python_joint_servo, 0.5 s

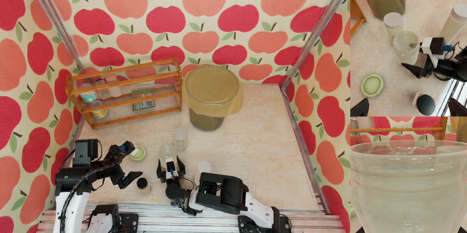R joints 77 132 49 75 62 7, 252 87 62, 97 23 -4, 23 -97 0, 78. L joints 3 44 53 -69 39 48, 170 208 225, 43 -61 -67, -83 -56 -2, 95. Camera -97 33 919, 57 3 -82, 2 -100 -2
right.servo_j([1.335, 2.306, 0.859, 1.311, 1.085, 0.117])
right.gripper.move(0.078)
left.servo_j([0.052, 0.770, 0.933, -1.208, 0.685, 0.833])
left.gripper.move(0.095)

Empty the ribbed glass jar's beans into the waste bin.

right.servo_j([1.347, 2.337, 0.854, 1.303, 1.140, 0.126])
right.gripper.move(0.061)
left.gripper.move(0.096)
